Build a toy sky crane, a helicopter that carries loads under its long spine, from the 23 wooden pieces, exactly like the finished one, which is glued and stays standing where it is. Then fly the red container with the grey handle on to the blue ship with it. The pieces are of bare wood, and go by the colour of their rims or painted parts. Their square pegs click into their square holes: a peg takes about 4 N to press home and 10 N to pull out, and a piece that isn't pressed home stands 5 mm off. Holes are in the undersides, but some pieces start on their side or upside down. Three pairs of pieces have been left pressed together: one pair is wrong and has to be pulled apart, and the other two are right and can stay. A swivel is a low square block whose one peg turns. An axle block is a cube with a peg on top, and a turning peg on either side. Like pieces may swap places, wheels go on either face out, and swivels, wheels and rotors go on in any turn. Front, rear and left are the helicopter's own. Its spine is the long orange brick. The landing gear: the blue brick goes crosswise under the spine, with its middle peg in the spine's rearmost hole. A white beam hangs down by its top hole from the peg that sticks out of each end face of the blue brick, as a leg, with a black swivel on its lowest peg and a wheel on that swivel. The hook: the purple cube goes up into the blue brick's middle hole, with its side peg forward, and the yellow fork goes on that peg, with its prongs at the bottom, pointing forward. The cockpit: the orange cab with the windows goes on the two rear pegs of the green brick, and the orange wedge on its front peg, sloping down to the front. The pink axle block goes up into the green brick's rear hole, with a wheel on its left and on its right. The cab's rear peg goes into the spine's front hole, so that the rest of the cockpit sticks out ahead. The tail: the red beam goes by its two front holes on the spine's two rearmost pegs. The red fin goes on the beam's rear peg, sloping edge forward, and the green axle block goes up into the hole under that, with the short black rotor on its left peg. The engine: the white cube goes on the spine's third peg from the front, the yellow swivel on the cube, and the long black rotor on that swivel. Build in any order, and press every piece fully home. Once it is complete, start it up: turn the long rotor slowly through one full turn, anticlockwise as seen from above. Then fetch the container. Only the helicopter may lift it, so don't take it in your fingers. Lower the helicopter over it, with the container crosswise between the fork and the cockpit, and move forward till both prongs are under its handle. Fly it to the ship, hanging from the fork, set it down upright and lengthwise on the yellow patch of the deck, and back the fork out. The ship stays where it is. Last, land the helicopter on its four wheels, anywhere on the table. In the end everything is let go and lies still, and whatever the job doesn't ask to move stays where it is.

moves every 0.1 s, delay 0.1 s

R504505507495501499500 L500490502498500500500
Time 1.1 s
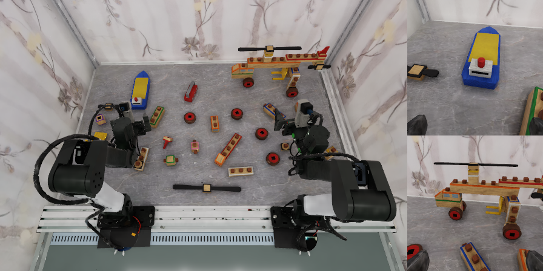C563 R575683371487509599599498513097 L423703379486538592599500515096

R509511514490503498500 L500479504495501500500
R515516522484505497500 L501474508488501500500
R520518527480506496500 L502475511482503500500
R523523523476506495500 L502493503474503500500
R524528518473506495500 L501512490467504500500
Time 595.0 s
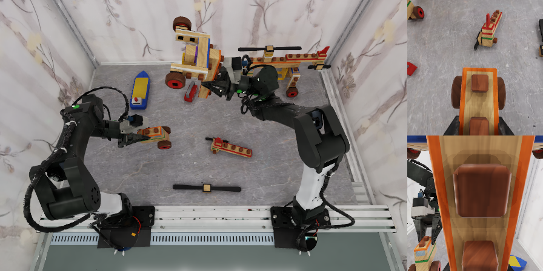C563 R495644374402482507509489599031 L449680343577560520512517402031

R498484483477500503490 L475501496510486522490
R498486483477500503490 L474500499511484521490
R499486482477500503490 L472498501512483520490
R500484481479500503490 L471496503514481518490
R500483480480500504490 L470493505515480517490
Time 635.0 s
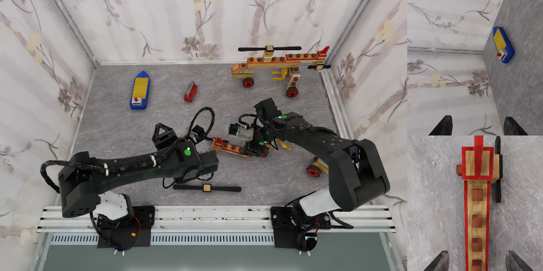C563 R531707343453588511519498598057 L462666340457525587523596484049

R492513503
R492509506503501501500
R492509506503501501500
R495508505
R496506506
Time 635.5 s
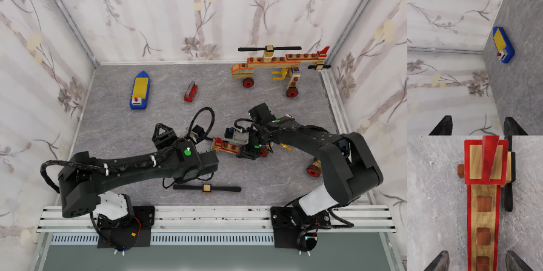C563 R528713342453588509519499598057 L462666340457525587523596484049

R496506506
R496507505
R496508504
R497507504
R499504504
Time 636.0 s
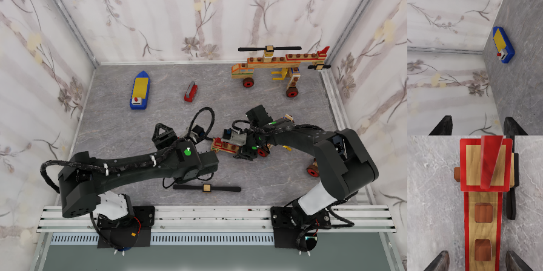C563 R526716343452587510519499598057 L462666340457525587523596484049

R500502504
R501500504
R501500503
R502500503
R502501503
R502500503
R502500502
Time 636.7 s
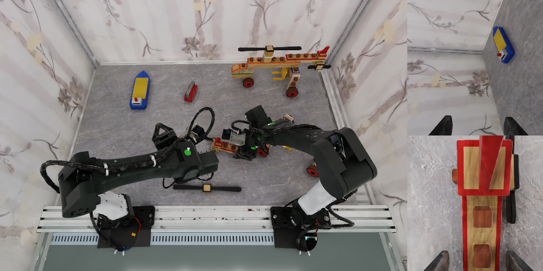C563 R526716344452587511519498598057 L462666340457525587523596484049

R501500502
hold
hold
hold
hold
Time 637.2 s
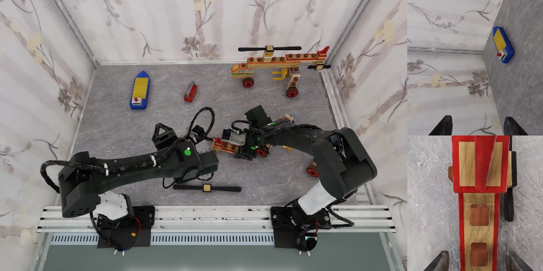C563 R526717344453588511519498598057 L462666340457525587523596484049

R499499500500500500460
R499500500500500501460
R499500500500500501461
R499500500500500501470
R499500500500500501470
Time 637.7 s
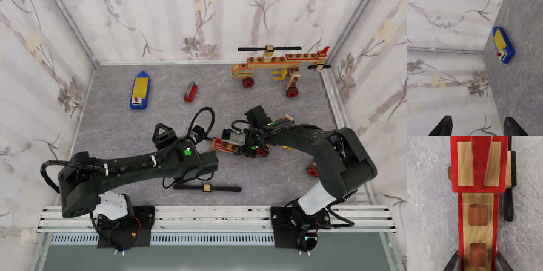C563 R526717344453588512519498598031 L462666340457525587523596484049

R500500500500500501470
R500488499
R500476499
R501462504499501499490
R501448512500503498490
R505436523502507495490
R513434527501510491490
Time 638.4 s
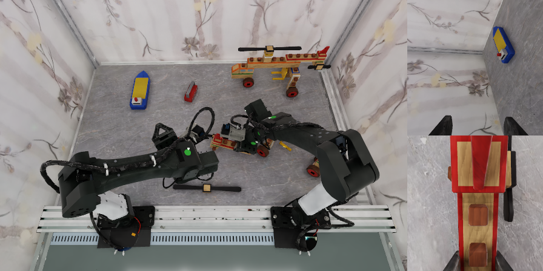C563 R525708346454588511520498598031 L462666340457525587523596484049

R522434522499513487490
R529435518497515485490
R535440508495516483490
R539445502493516482490
R545452495493516481490
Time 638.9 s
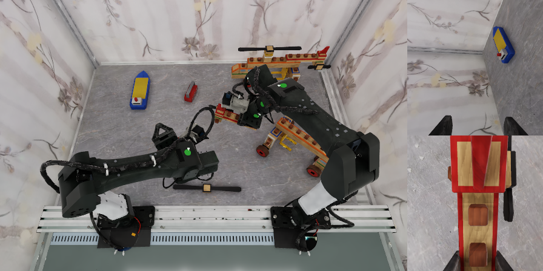C563 R530678359468592522535490593031 L462666340457525587523596484049

R550457492493517480490
R553482493494519479490
R554504497494520478490
R553521499495520477490
R548523503497518479490
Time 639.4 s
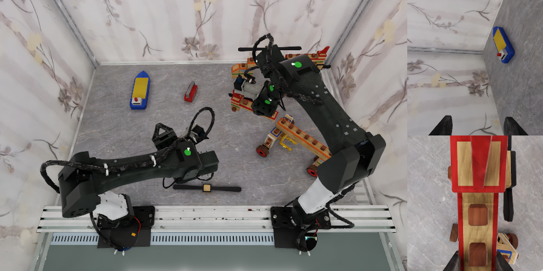C563 R543669360490597522549485586031 L462666340457525587523596484049

R539519503499514483490
R534513504501512485490
R529509505502510487490
R526508505502509489490
R523506504502508491490
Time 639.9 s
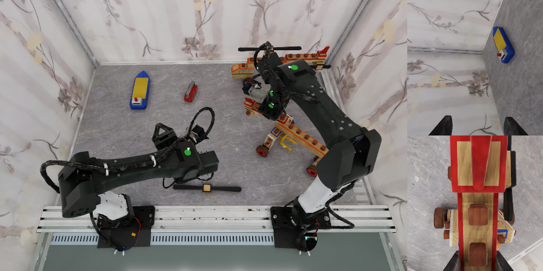C563 R555677361511597520559477578031 L462666340457525587523596484049

R519506503501506493490
R516506502501504494490
R515507502501503495490
R514507501501503496490
R514506501501502496490
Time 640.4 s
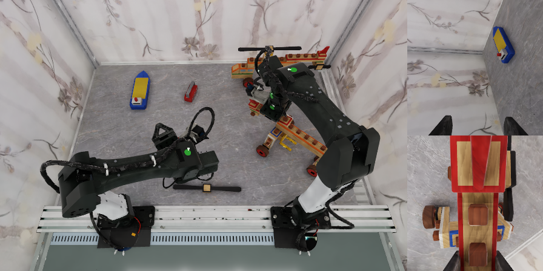C563 R558680361515597520561475575031 L462666340457525587523596484049

R513503501501502497490
R511500501502501497490
R510497501502501497490
R509496500501501497490
R509495499501501497490
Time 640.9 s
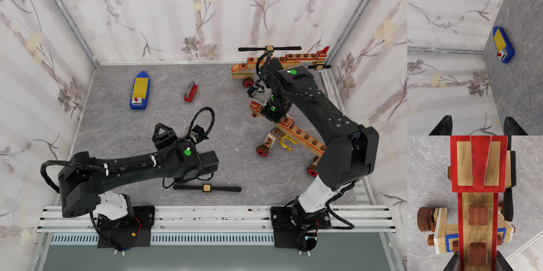C563 R559682362516597519562475574031 L462666340457525587523596484049

R509495499501501497490
R509495499501501497490
R508495499501500497490
R505496498
R503496498
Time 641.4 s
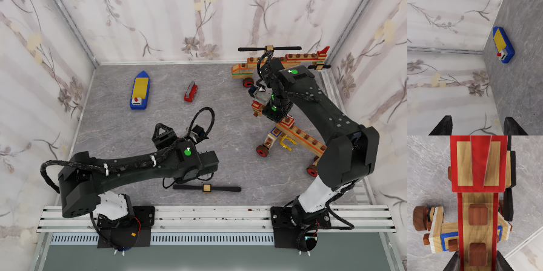C563 R561682362518596520562473573031 L462666340457525587523596484049

R502496497
R501497498
R500497498
hold
hold
